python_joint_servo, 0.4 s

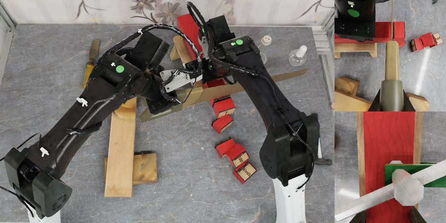R joints 21 129 121 -62 1 2, 486 -118 130, 33 11 -94, 33 -94 1, 50. L joints -36 112 115 -65 19 32, 353 -10 230, 16 -50 -85, -95 -31 0, 24. Camera -1 -1 958, 40 1 -92, 1 -100 -1
right.servo_j([0.373, 2.247, 2.112, -1.077, 0.015, 0.031])
right.gripper.move(0.050)
left.servo_j([-0.631, 1.962, 2.001, -1.138, 0.329, 0.558])
left.gripper.move(0.024)

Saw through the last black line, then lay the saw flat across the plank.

right.servo_j([0.371, 2.274, 2.111, -1.065, 0.008, 0.031])
right.gripper.move(0.008)
left.servo_j([-0.635, 1.911, 1.867, -0.950, 0.345, 0.520])
left.gripper.move(0.000)
